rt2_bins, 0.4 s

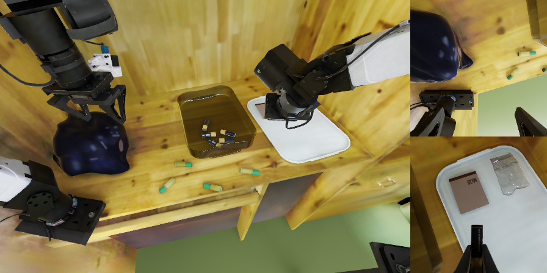R 335 -130 87, 61 -4 -79, -3 -100 3, 14. L 159 280 201, -1 0 -100, -1 -100 0, 85. Camera -77 -5 439, 64 17 -75, 17 -98 -7

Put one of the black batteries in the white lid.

0 126 116 106 126 128 130 255 128 128 128 128 128 128 25
